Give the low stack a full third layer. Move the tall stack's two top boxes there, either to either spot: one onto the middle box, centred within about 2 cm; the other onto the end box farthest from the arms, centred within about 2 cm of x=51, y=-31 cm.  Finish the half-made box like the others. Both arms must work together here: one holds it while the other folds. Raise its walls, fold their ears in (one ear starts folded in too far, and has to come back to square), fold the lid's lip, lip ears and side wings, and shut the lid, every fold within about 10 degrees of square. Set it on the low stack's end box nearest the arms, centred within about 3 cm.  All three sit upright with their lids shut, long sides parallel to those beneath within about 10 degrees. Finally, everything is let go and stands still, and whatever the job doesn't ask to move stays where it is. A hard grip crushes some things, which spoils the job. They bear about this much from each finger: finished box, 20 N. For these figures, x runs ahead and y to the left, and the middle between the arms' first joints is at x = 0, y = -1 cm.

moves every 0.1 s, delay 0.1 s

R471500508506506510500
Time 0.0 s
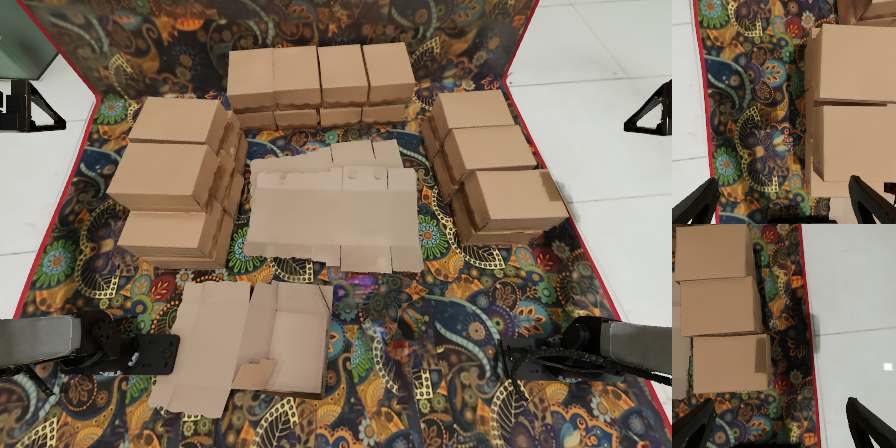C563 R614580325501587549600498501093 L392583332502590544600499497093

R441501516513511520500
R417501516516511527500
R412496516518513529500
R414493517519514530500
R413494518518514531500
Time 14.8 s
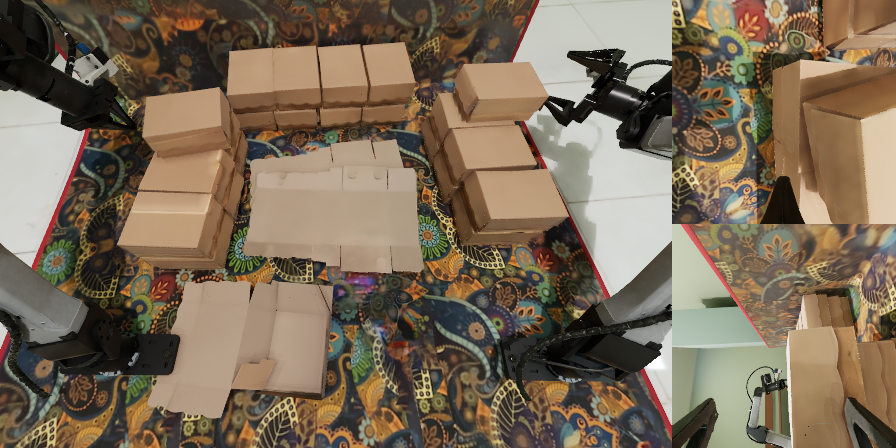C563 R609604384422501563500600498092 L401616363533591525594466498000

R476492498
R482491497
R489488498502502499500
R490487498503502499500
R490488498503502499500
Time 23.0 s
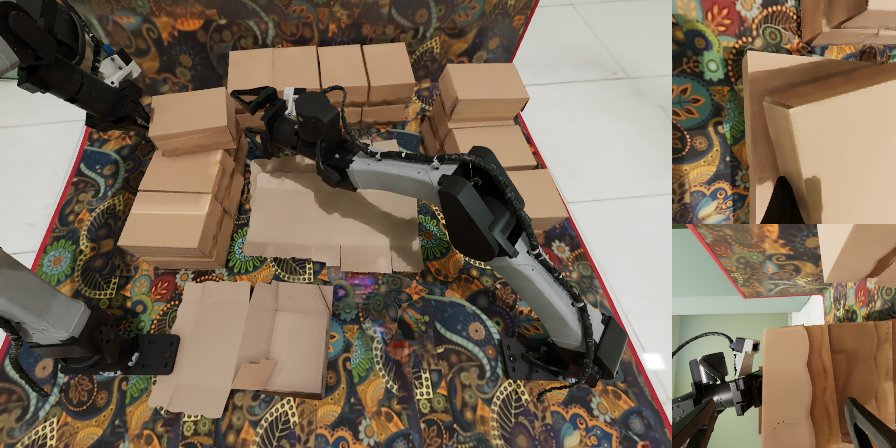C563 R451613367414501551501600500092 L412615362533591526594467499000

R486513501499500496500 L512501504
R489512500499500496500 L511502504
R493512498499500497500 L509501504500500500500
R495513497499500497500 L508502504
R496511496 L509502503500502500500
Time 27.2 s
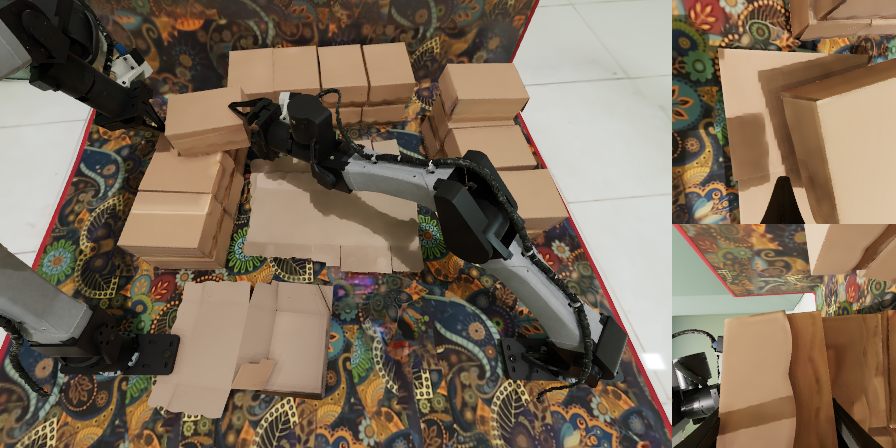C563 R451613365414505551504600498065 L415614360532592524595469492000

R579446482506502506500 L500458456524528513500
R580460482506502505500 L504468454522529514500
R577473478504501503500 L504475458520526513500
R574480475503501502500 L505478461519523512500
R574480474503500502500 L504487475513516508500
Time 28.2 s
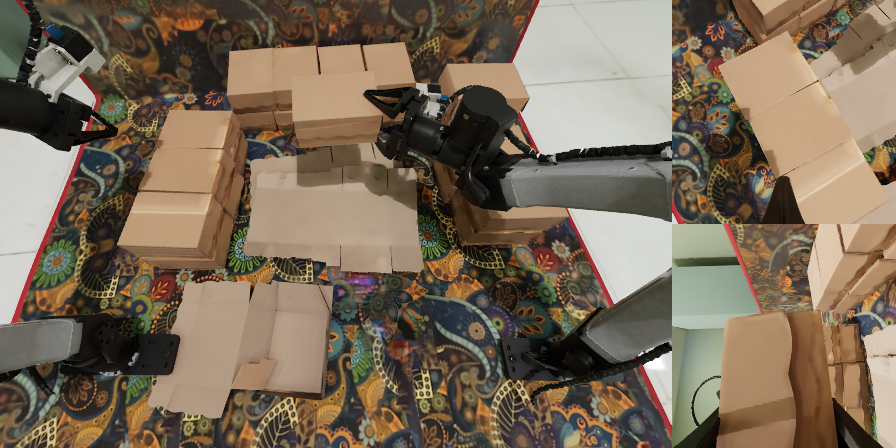C563 R516598353420503560502600498065 L414593337530584546586498448000

R571496481502493500500 L502506501
R571497481502493500500 L501504501
R570500480501492500500 L501501502
R569502480501492500500
R568502480501491499500 L500499502
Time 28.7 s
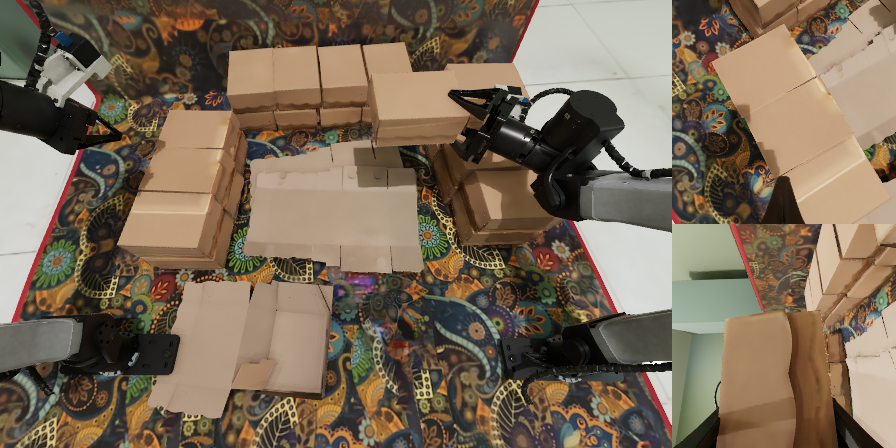C563 R550596351421501562501600499065 L414595337530585544585497447000

R567503480501491499500
R567502480501491499500
R566503480500492499500
R569507486500496500500
R573510495499500500500
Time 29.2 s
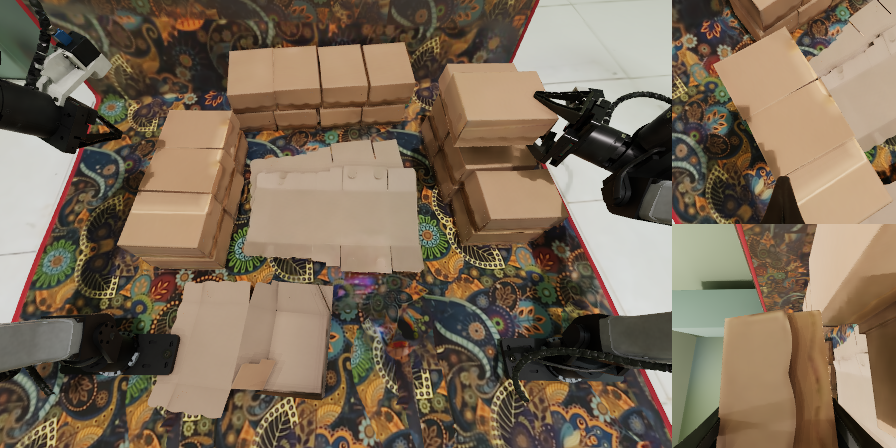C563 R584596349423500564501600501065 L414595338530585544585498447000

R553531504
R530549508499496500500
R505547506499494500500
R496531503501494499500
R495509502505496497500
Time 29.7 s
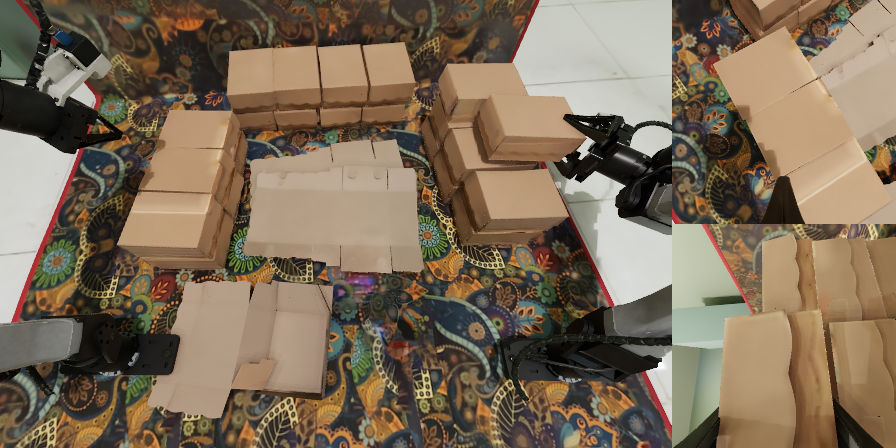C563 R604612352425501567497600495065 L414595338530585544585498447000

R495503503505497497500
R495505505503497499500
R496506505
R496505504
R496502502
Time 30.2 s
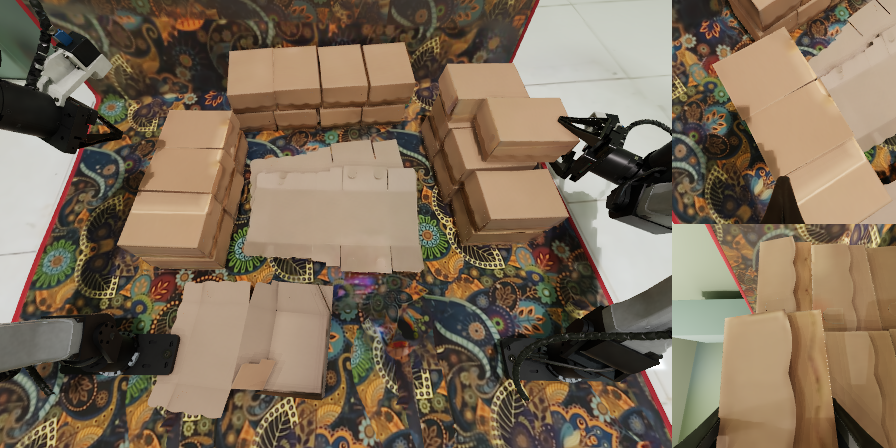C563 R604614354424500565500600501065 L414595338530584544585497447000

R496501500
R496502500
R496503500497498501500
R496503500497498501500
R497503500497498501500
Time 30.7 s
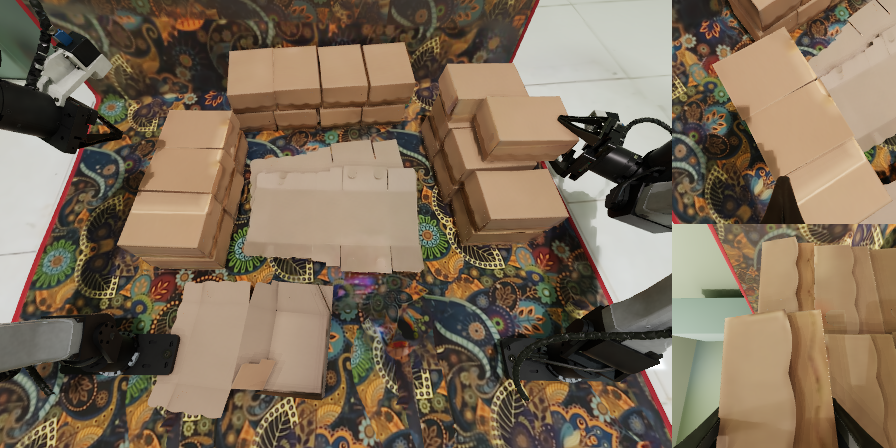C563 R604613354424499565500600502065 L414595338530584544585497447000

R498503499
R499502499
hold
hold
hold
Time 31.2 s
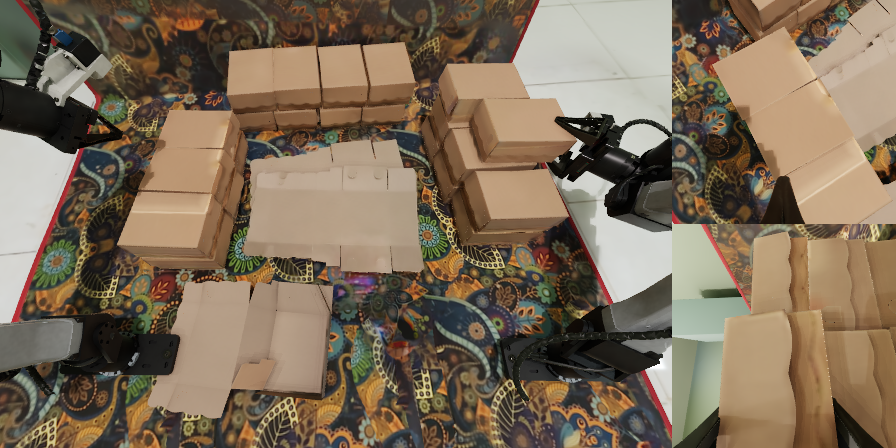C563 R603614354423500564499600499065 L414595338530584544585497447000

hold
hold
R500499500501500499514
R500499500501501499512
R500499500501501500507
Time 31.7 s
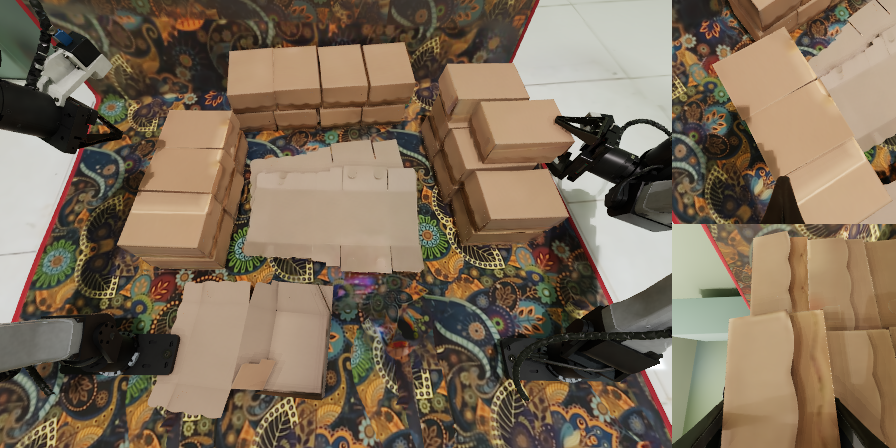C563 R603614354423500564500600499073 L414595338530584544585497447000

hold
hold
hold
R500500500499500500516
R500501499499500500516
